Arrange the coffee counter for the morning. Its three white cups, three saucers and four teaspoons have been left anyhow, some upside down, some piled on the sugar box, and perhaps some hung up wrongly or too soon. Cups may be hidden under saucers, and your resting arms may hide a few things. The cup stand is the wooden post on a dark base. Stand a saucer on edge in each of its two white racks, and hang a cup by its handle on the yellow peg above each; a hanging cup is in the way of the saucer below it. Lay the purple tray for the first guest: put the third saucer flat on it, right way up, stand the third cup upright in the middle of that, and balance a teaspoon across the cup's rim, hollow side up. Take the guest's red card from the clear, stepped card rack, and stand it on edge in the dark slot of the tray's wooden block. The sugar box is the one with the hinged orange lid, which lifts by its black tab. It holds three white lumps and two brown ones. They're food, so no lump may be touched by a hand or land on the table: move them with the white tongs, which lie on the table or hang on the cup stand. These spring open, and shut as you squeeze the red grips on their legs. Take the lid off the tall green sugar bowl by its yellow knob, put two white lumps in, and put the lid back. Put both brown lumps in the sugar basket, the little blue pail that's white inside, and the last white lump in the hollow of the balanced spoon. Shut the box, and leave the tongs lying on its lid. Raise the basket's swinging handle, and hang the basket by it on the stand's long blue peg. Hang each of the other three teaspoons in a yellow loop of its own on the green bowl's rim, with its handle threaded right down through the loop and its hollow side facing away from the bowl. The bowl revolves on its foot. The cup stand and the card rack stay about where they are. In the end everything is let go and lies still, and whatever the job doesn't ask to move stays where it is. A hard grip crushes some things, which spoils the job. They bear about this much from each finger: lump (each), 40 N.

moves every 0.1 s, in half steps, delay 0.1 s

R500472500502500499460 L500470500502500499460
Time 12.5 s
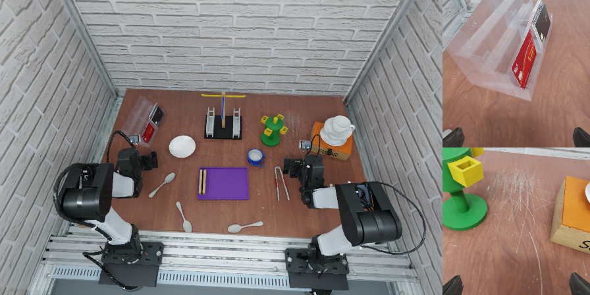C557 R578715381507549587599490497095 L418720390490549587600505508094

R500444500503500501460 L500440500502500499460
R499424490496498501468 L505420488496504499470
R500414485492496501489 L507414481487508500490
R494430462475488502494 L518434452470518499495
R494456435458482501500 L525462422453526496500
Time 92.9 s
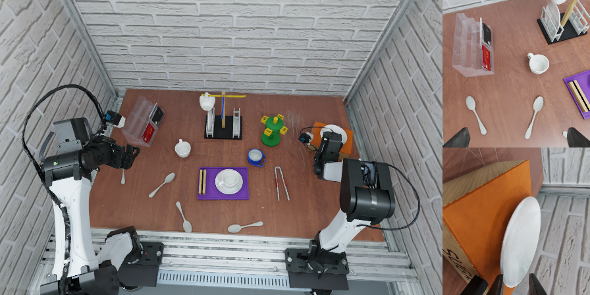C557 R610709396549547573527412539025 L428663358525571566594500465084

R506520519
R502518514
R501518510
R497518505
R497520505
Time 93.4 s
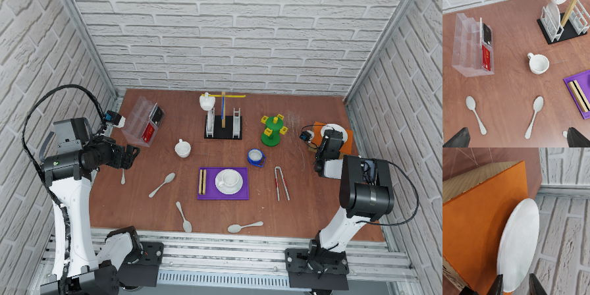C557 R611709398549547574527412538025 L428663358525571566594500465084

R499520503
R497520505
R499518503
R499508503
hold
R501496502502500499475
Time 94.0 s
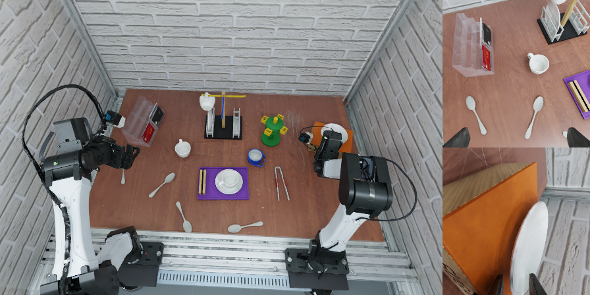C557 R610712398548548573526412541025 L428663358525571566594500465084

R500498500502500499475
R500500500500500500491
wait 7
R500488500
R499476498
R499456496
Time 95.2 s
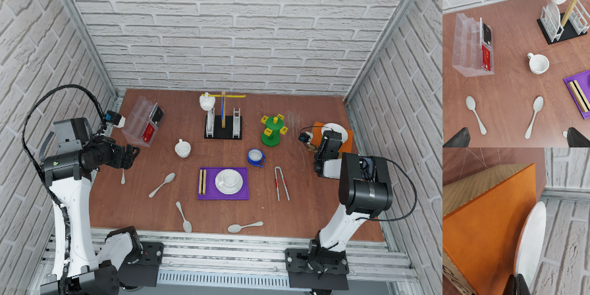C557 R610712399548548574526412540004 L428663358525571566594500465084

R500438494498500501497
R493432498500502506497
R489438504502502514497
R462458531507502534497
R433476553510500551497
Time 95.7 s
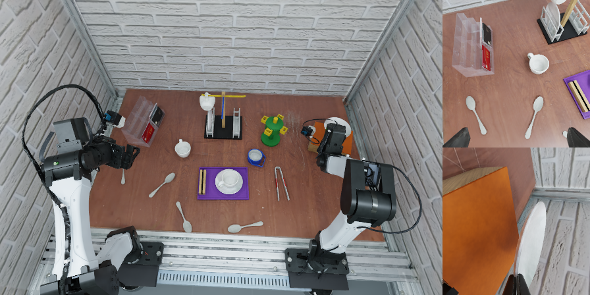C557 R610703400547548574528412539004 L428663358525571566594500465084

R404474579514500569497
R377482594513498580497
R363490590507500586497
R358492581503500587497
R353486571499502589497
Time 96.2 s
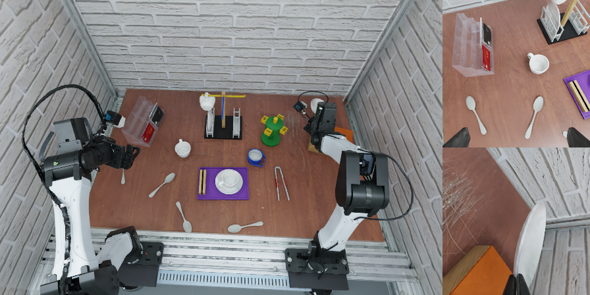C557 R594694419527553581560425529004 L428663358525571566594500465084

R351482565495502588497
R360482554492502580497
R372484541489502571497
R398498531488504561497
R419506528487506552497
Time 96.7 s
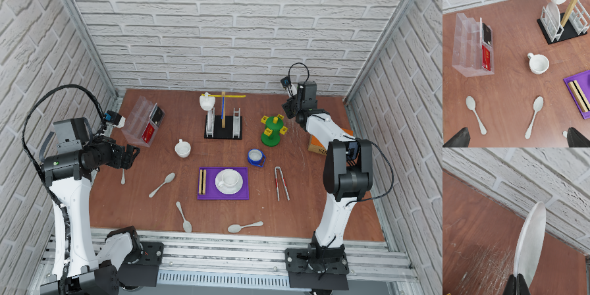C557 R570688434501556583587458527004 L428663358525571566594500465084

R437518527488508546497
R447524525486508542497
R445522520491506538497
R440516515495504537497
R418502499502498537497
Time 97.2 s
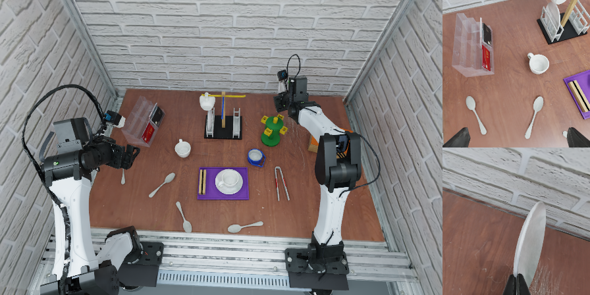C557 R562693441492559580596482523004 L428663358525571566594500465084

R396484491508496539497
R369470471513490542497
R351470449512488544497
R350462426510484545497
R357434422515484546497
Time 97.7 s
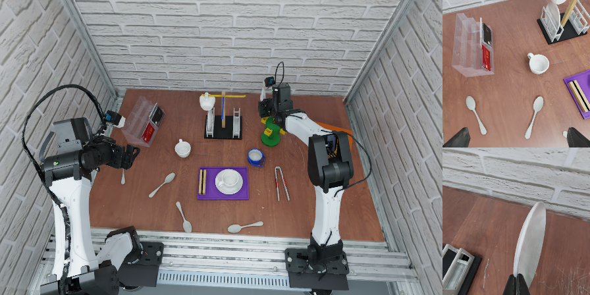C557 R542700436478558578597502526004 L428663358525571566594500465084

R381414429518486543497
R399422436517488539497
R423440443512490530497
R437456447507490523497
R459458463507494517497
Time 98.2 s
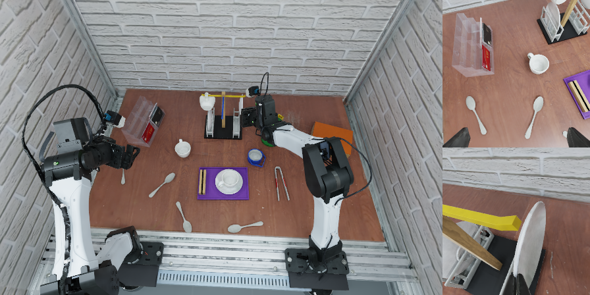C557 R522697424462550578592519533004 L428663358525571566594500465084

R472456473506494513497
R472458478506494511497
R472458478505494509497
R472460478507492508497
R472460478507492508497
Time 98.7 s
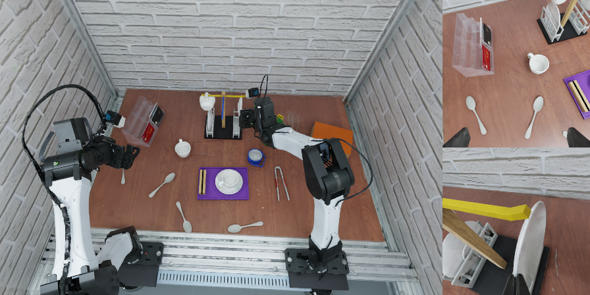C557 R521696423462549578592521532004 L428663358525571566594500465084

R475462481507492508497
R484476488504494505497
R504492501
R514506506
R514508506
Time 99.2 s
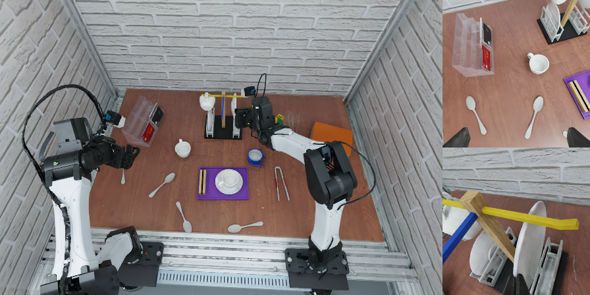C557 R515690420455544577589524538004 L428663358525571566594500465084

R512508505
R509506503
R509506503
R508506504
R507506502
R504506501
R503506501
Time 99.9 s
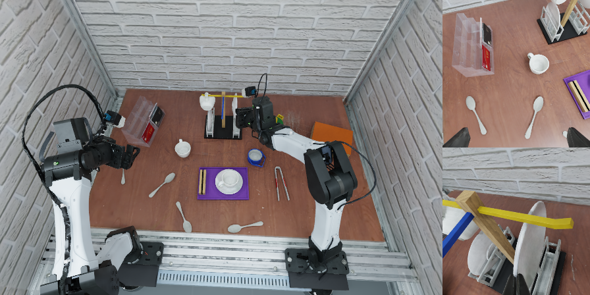C557 R516691420455545578589524538004 L428663358525571566594500465084

R503506501
R502504499
R502504499
R500504500
R500504500
R500504500
hold
R500504500
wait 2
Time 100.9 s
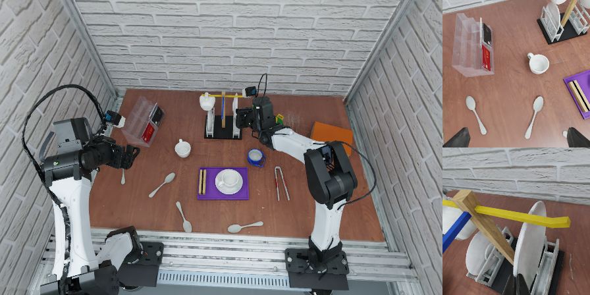C557 R517691420456545578590524537004 L428663358525571566594500465084

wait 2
R503506497500504500497
R506510494500508500497
R508510493500508500497
R504508494503506501497
R499500498505504503497
R496498501506502504497
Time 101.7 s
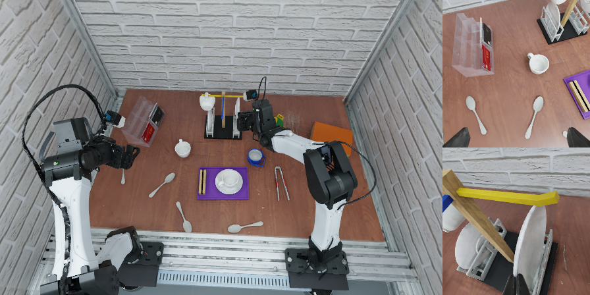C557 R519695419460548578592522534004 L428663358525571566594500465084

R494496502506502506497
R495494504506502506497
R492494502506502504497
R492494502506500504497
R492494502504500505497
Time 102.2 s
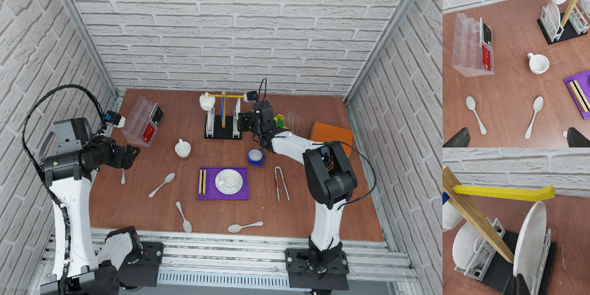C557 R519695419460548579592522533004 L428663358525571566594500465084

R494496502504500505497
R494498502
R496500501
hold
R497502499
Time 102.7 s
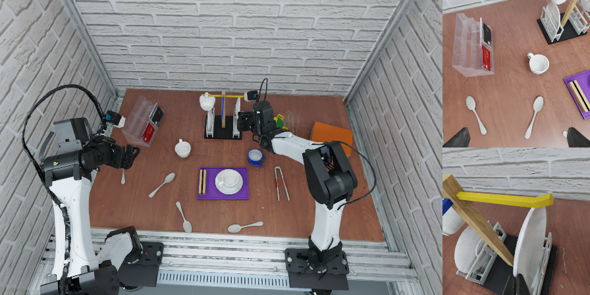C557 R519694419460545580592523533004 L428663358525571566594500465084

R497506499
R497506499
R497506499
R497506499
R497506499
R494496496
R492486494
R492486494
R492488494
R494494496
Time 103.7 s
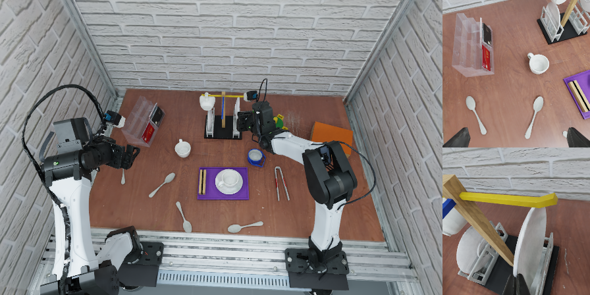C557 R518694419459545580591523533004 L428663358525571566594500465084

R497500497
R497502497
R497502499
hold
R497502499
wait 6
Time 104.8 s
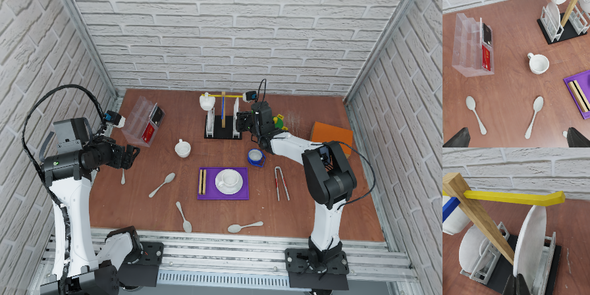C557 R518694419459545580591523534004 L428663358525571566594500465084

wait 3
R504518499
R506534498
R506546498
R506546500
R506532504
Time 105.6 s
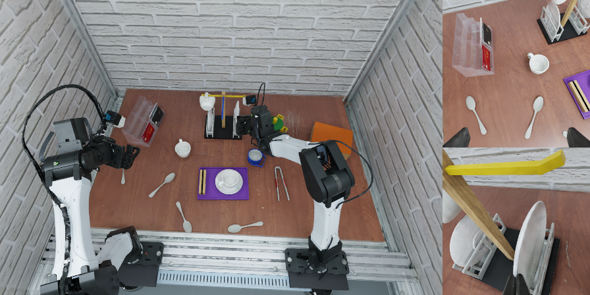C557 R518701418460547578592523533004 L428663358525571566594500465084

R504518507508500504497
R502510508508500506497
R502502508508500504497
R502502508506498504497
R504502507506498504497
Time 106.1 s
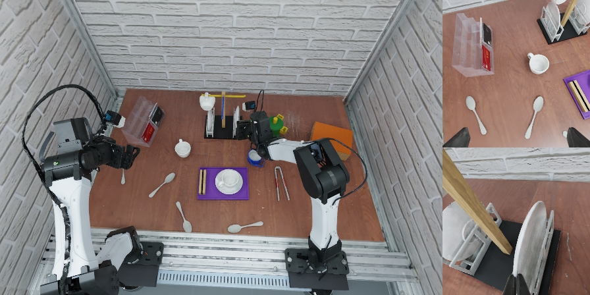C557 R518707418460547579592523533004 L428663358525571566594500465084

R504508505505498503497
R501512502
R501512502
R501506502
R503498503
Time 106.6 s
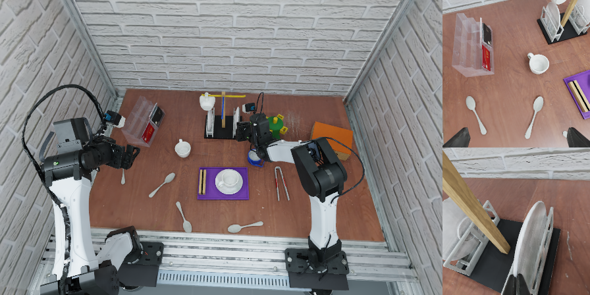C557 R518709418460546579592523533004 L428663358525571566594500465084

R503494503
R503494503
R501494502
R501496502
R500496500
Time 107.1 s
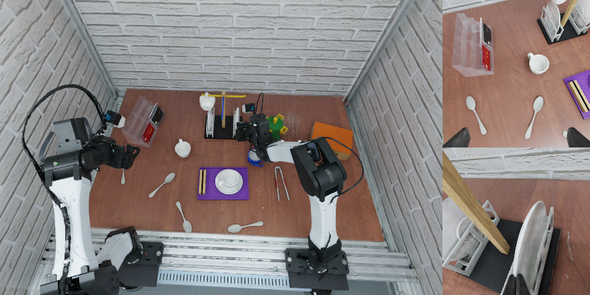C557 R518710418460546579592523533004 L428663358525571566594500465084

R500496500
R500496500501498502514
R498496501501498502512
R500498500501500502509
R502504499
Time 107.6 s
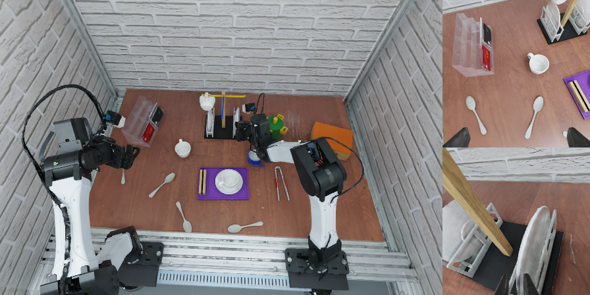C557 R518709418458544580591524535015 L428663358525571566594500465084

R504506501
R506508498
R506508498
R506508498
R506508498
R506506498
R504508499
R504506499
R504506499
R502504499
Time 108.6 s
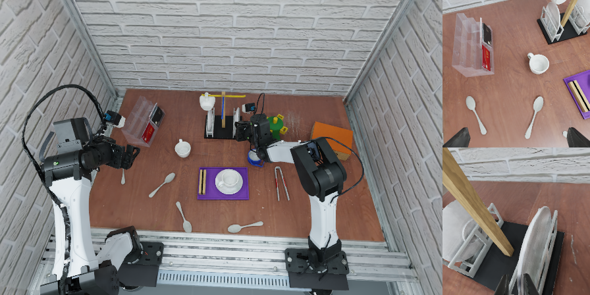C557 R518709418458544579591524535015 L428663358525571566594500465084

hold
hold
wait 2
R504494492 L511520513496494499500
R509490482 L523542526494486500500
R515482470 L533568550491470499500
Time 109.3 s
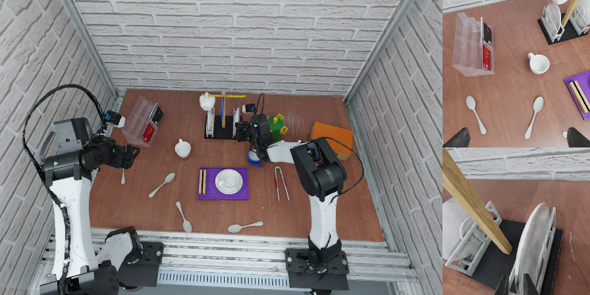C557 R518711417459546579591524534015 L429664358525571566594499465084

R519462467 L528580569493452498500
R523436455507498502500 L527582590497436497500
R526426445507498502500 L527580605502426493500
R544428423501496496500 L538592603498428494500
R561434409493496490500 L545598595498434494500
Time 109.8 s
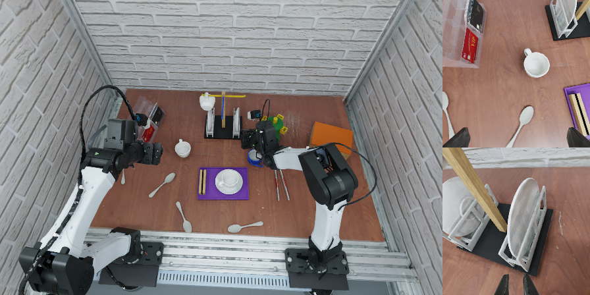C557 R524709407460549578592524532015 L442683369514578560598495483084

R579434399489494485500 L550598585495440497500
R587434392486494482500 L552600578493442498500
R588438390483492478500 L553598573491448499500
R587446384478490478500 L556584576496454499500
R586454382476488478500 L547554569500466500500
